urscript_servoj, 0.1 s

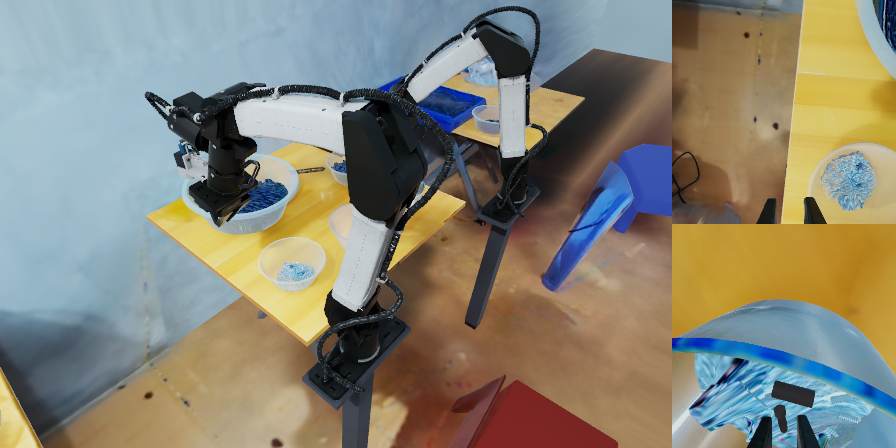R joints 31 105 64 -57 -10 -26, 224 -141 34, -20 7 -98, 81 -55 -20, 15. L joints 10 79 73 -65 2 4, 295 356 192, 32 3 -95, 9 -100 0, 16. Camera -280 681 676, 52 -58 -62, -74 -67 0
servoj([0.5454, 1.8254, 1.1107, -0.9902, -0.1664, -0.4494]) # right
rq_move(215) # right
servoj([0.1693, 1.3816, 1.2749, -1.1397, 0.0265, 0.0726]) # left
rq_move(213) # left

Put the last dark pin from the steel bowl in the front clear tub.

servoj([0.5344, 1.8649, 1.1913, -1.0790, -0.2051, -0.4934]) # right
rq_move(216) # right
rq_move(215) # left
